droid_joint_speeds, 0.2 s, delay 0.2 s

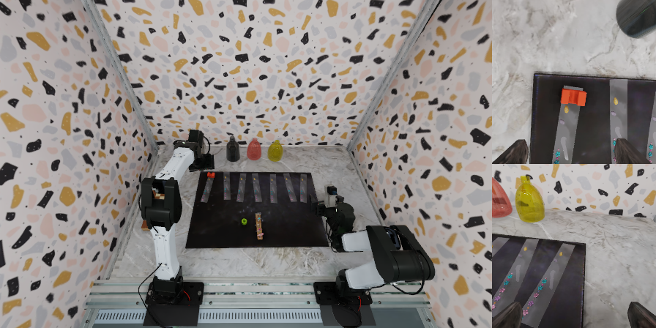R joints 1 87 12 59 -3 -5, 360 -288 93, 96 7 -27, 9 -99 6, 92. L joints -5 121 105 -49 3 -11, 505 244 117, 41 -10 -91, 5 -99 14, 69. Camera -122 60 878, 65 -1 -76, 0 -100 1

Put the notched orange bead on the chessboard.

[0.00, 0.00, 0.00, 0.00, 0.00, 0.00, 0.00, 0.01, 0.04, 0.06, -0.03, 0.01, 0.02, 0.27]
